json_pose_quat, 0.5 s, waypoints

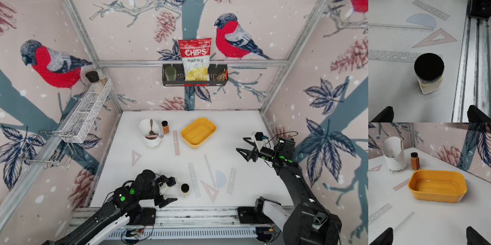R 286 -240 219, 61 74 -27, 77 -64 -2, 80. L 92 118 121, 21 -77 -61, -96 -26 1, 77. Camera -123 63 880, 65 -1 -76, -1 -100 0
{"right": {"position": [0.286, -0.240, 0.219], "rotation": [0.263, -0.725, -0.331, -0.544], "gripper": 0.080}, "left": {"position": [0.092, 0.118, 0.121], "rotation": [0.270, 0.713, -0.544, 0.350], "gripper": 0.077}}

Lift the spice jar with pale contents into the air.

{"left": {"position": [0.102, 0.078, 0.063], "rotation": [0.231, 0.766, -0.468, 0.376]}}
